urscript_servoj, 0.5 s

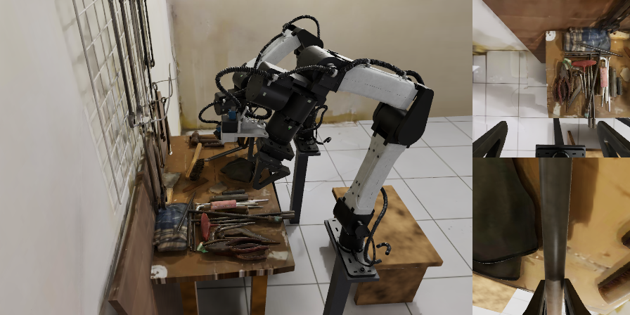R joints 22 93 59 -55 0 -9, 253 -177 48, 1 1 -100, 52 -85 0, 19. L joints 12 76 97 -84 6 11, 269 323 297, 45 1 -89, 1 -100 0, 94. Camera 348 930 737, -5 -83 -56, -100 6 0
servoj([0.3844, 1.6252, 1.0284, -0.9641, 0.0004, -0.1595]) # right
rq_move(203) # right
servoj([0.2171, 1.3325, 1.6954, -1.4728, 0.0961, 0.1837]) # left
rq_move(0) # left

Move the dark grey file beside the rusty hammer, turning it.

servoj([0.3355, 1.5272, 0.9973, -1.0293, -0.0007, 0.3685]) # right
rq_move(246) # right
